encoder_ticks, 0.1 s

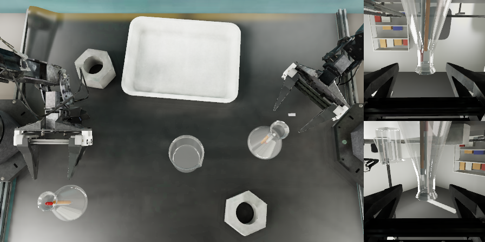R joints -62 10 60 69 82 20, 42 -230 111, -70 67 -25, -70 -72 2, 67. L joints 30 8 59 -57 88 -20, -90 281 113, -97 -1 -24, 1 -100 -1, 68. Camera -161 -1 813, 26 1 -96, 2 -100 -1
1347,2162,2730,2831,2986,2280,67,2394,2140,2725,1399,3045,1824,68

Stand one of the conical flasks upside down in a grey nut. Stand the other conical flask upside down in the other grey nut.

1345,2158,2736,2833,2994,2275,67,2393,2134,2729,1397,3047,1825,68
